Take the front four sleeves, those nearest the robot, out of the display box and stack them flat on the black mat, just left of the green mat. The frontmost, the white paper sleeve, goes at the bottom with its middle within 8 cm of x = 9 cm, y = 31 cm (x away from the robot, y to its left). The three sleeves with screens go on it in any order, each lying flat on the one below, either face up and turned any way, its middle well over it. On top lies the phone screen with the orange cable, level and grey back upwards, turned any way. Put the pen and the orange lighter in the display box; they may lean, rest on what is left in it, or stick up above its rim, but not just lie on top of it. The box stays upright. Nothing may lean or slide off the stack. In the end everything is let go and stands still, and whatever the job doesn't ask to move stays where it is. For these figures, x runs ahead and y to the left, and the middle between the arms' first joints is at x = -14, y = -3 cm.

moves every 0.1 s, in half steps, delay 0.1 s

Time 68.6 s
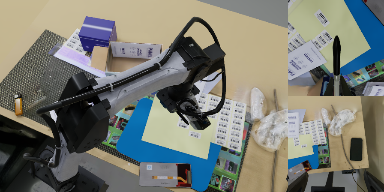C566 R584622264523588542588500452092 L522669316499600494421495439009

L475458548500464485492
L469464553501464487492
L469468555502462484492
L473468549503466486492
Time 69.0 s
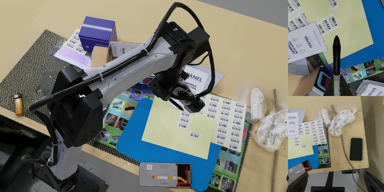C566 R584622264523588542588500452092 L515668326502600493434496425009

L468468551503464486492
L468472556501462487492
L472472551503466486492
L472472556503464486492
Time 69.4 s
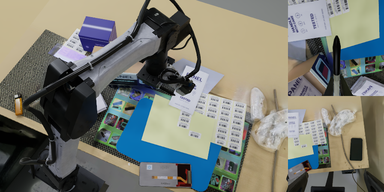C566 R584622264523588542588500452092 L508667334504600493447496415009

L474472561503462486492
L480472559504466485492
L478478564503464488492
L474488566500462489492
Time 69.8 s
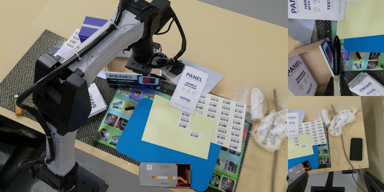C566 R584622264523588542588500452092 L501665344509600496465499406009

L478490560500466489492
L474502560500466489492
L474512561500464489492
L485536550500470491492
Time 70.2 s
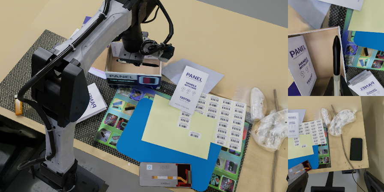C566 R584622264523588542588500452092 L494667353511599497483499402009

L494558537500478491492
L501562513498488494492
L503568497492492497492
L503562497494494496492
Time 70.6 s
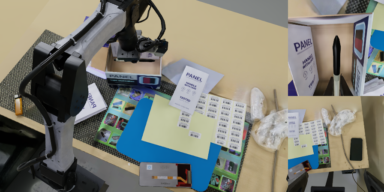C566 R584622264523588542588500452092 L493675359513599500490502401009

L503556497494494496492
L502548495494496496492
L503538497496496495492
L505530496497496497492
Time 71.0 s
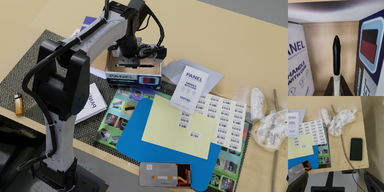C566 R584622264523588542588500452092 L492684359513599500491501400009

L505526496497496497492
L505524496497496497492
L505524496497496497492
L505524496497496497492
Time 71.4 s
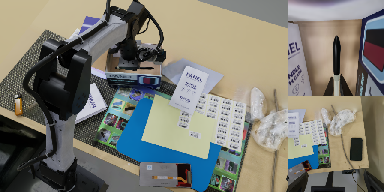C566 R584622264523588542588500452092 L492687359514599500491501400009

L505524496497496497492
L505520496497496497492
L505514496497498497492
L506508498
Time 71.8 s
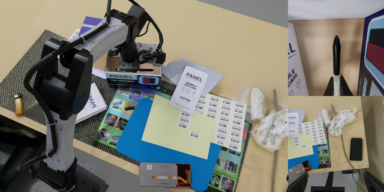C566 R584622264523588542588500452092 L492690358514599500491501400009

L506508498
L506508498
L506506498
L504506498
L504504498
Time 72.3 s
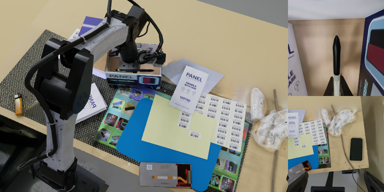C566 R584622264523588542588500452092 L492690358514599499491501400009

hold
hold
hold
hold
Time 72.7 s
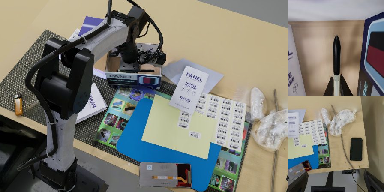C566 R584622264523588542588500452092 L493691358515599499492500400009

hold
L498500501500500500514
L498500501500500500514
L500500500500500500511
L500500500
hold
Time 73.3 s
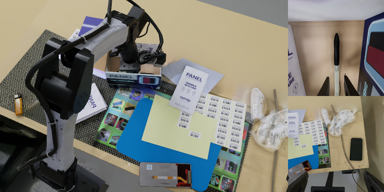C566 R584622264523588542588500452092 L493691358515599499492500400021

hold
L499484503
L501468502
L502426506
L506386515
L515366515511500495506
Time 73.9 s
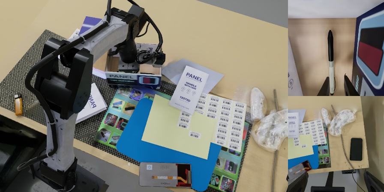C566 R584622264523588542588500452092 L492685356513599494492495400021

L519364503513500494506
L525394472512500497519
L532414449514500496517
L533430435514500498508
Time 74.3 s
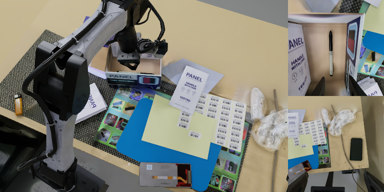C566 R584622264523588542588500452092 L493673354513599494494495400039

L525452422510500502521
L519468420508498503521
L521474419509498505510
L516472443510498502500
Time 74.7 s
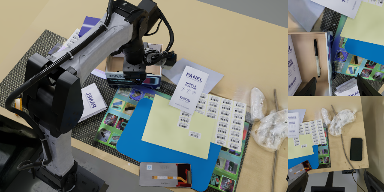C566 R584622264523588542588500452092 L498669341512599494492495400063

L516472443510498502519
L516474436510498502519
L518476422511498504509
L516474443512498502500
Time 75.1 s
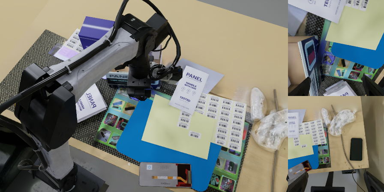C566 R584622264523588542588500452092 L501669328509599494492495400081

L515478445512496502510
L517486438510496502510
L518490422510496502505
L515484443509496500500
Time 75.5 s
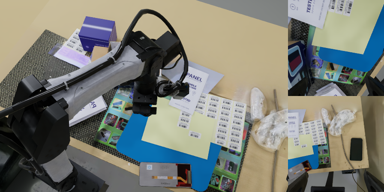C566 R584622264523588542588500452092 L504670318507600495492496400091

L512488447509494500500
L514496442509496500500
L518502427510496502500
L514494446509496500500
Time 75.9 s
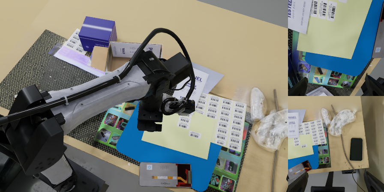C566 R584622264523588542588500452092 L507673306504600495491496400091

L513494449510494498500
L516496443510496498500
L518500427509496500500
L514496448508496499500
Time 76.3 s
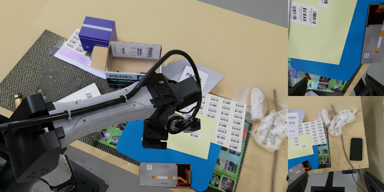C566 R584622264523588542588500452092 L510675295502600496491496400091

L513496449508494499500
L516498443508494499500
L521504428508496499500
L516500447507496497500
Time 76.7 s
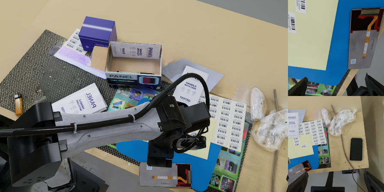C566 R584622264523588542588500452092 L513678284501600497492497400091

L512506453506494499500
L512512453507494501500
L513516451507496501500
L508518459506496504500
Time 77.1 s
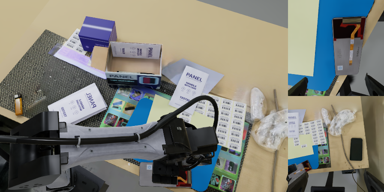C566 R584622264523588542588500452092 L515680275501600497493497400091

L505520476507496501500
L504520485507496501500
L502520490507498501500
L501518493507500501500
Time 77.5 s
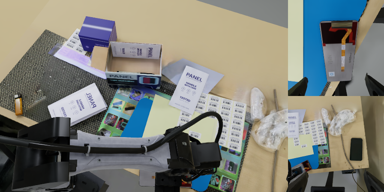C566 R584622264523588542588500452092 L516684271500600497495497400091

L500514496507502501500
L500510496507502501500
L502510499506502499500
L500512500506502499500
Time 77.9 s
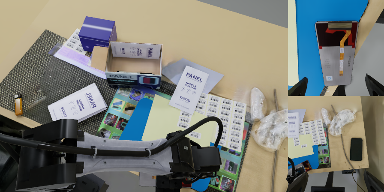C566 R584622264523588542588500452092 L516686270499600497495497400091

L498512501506502499500
L498508501507502501500
L499502503507502501500
L501498502506502499500
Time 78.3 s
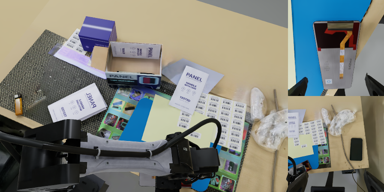C566 R584622264523588542588500452092 L516688270499600497496497400091

L501498502506504499500
L501498502506504499500
L501498502506504499500
L501496502506502499500
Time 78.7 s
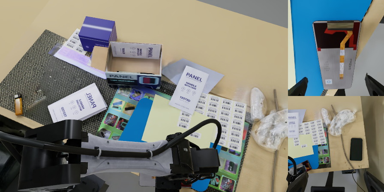C566 R584622264523588542588500452092 L516688270499600498495498400091

hold
hold
hold
hold
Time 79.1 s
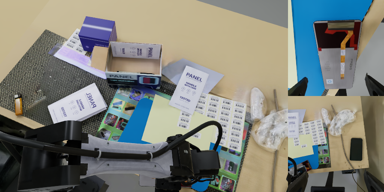C566 R584622264523588542588500452092 L516688270499600500494500400091

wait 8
L504510498
L503522497
L501524497
L492530497
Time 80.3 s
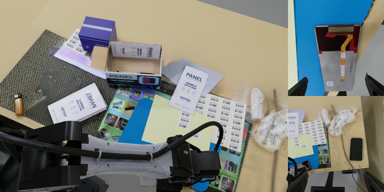C566 R584622264523588542588500452092 L517689270501600500494500400091

L493532499
L493534499
L493536499498500505500
L490536498498500505500
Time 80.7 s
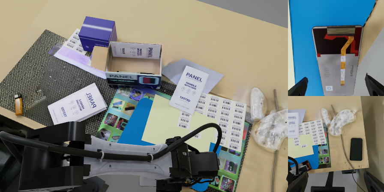C566 R584622264523588542588500452092 L518692270502600500494501400091

L490536498498500505500
L490532498499500507500
L490526498499500507500
L490520498498500505500
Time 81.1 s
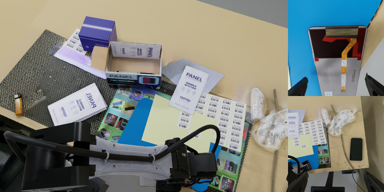C566 R584622264523588542588500452092 L518694270502600500494501400091

L493518499
L493516499
L493516499
L493514499
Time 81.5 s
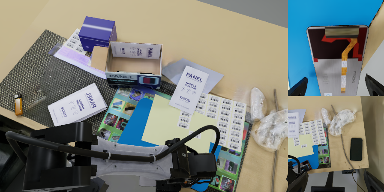C566 R584622264523588542588500452092 L517695270502600500494500400091

L496510500
L498504501
L498504501499500503470
L497504499499500503470
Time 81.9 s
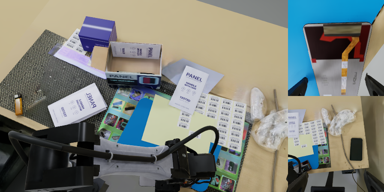C566 R584622264523588542588500452092 L517696270500600501494501400076

L498504496498500501485
L498504496496500502489
L498504496496500502489
L498504494496500502489
L498504494
L498504494
L498504494
L498504494
L498504494
L498504494
L498504494
L498504494
L497490497
L494478501496498502490
L477454517498494501490
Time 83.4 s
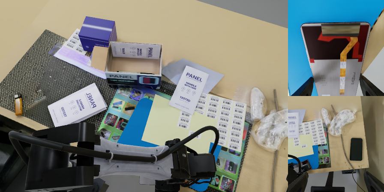C566 R584622264523588542588500452092 L516696270500600501494501400072

L461430535499488498490
L455422552502484490490
L455426557504484485490
L443440555504484489490
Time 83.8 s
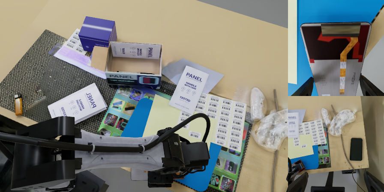C566 R584622264523588542588500452092 L508688276498600499504499400072

L458458538504492494490
L457462541504492494490
L450462546504492494490
L434458555504488494490
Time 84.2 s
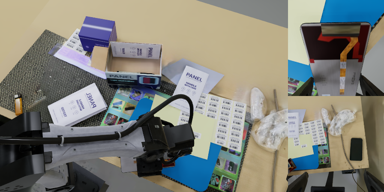C566 R584622264523588542588500452092 L501684282498600499511499401072

L456464539506494493490
L456474539506496493490
L445482544505496496490
L430482555506494498490
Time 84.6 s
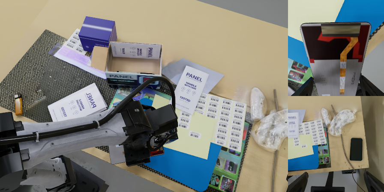C566 R584622264523588542588500452092 L491682290499600498521499402072

L451480539507500495490
L450482539507500495490
L441486545506498498490
L429488553506496498490
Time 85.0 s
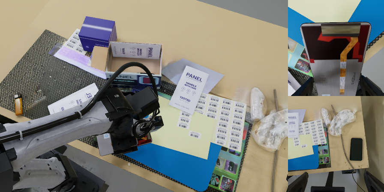C566 R584622264523588542588500452092 L483681296499600498526498403072

L449488538506502498490
L448488536507502497490
L440488542506500499490
L428488551506496499490
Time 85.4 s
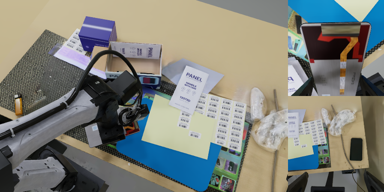C566 R584622264523588542588500452092 L474681303500600498532498405072

L449488538506502499490
L446488537506504499490
L440490542506502499490
L428490551507498501490
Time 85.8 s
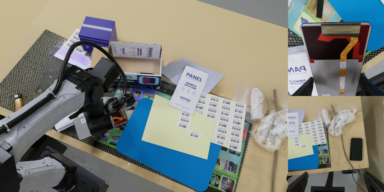C566 R584622264523588542588500452092 L463682310500600498539498408072

L449490538505502502490
L451492543507504501490
L449492553509502500490
L447490558511500500490
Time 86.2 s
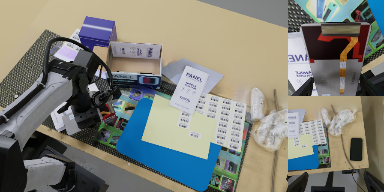C566 R584622264523588542588500452092 L454684314500600495543495410072

L461484552512502502490
L471486548513504501490
L475492543513504501490
L477496538512504502490
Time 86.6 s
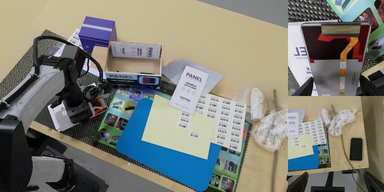C566 R584622264523588542588500452092 L449686318500600495545495411072

L481496532510504502490
L482494528510504502490
L484492524510502502490
L486494519510502502490
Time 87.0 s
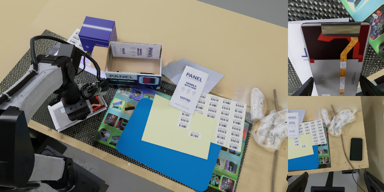C566 R584622264523588542588500452092 L447688321501600496545496411072

L487498516508502503490
L488504512505502502490
L488504507
L491498504
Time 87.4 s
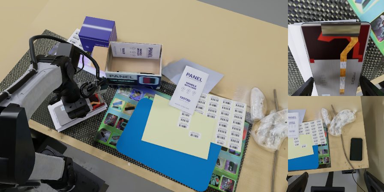C566 R584622264523588542588500452092 L446689323501600498545498411072

L491498504
L491498504
L490496502
L490496502
L493496503
L494496502
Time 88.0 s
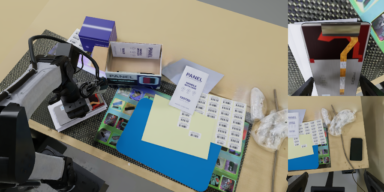C566 R584622264523588542588500452092 L446689323501600498544498410072

L494496502
L496498502
L496498502
hold
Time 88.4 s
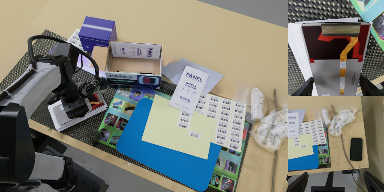C566 R584622264523588542588500452092 L446689323501600499544499410072

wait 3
L500498500501500502515
L500498500501500502515
L500498500500500500511
hold
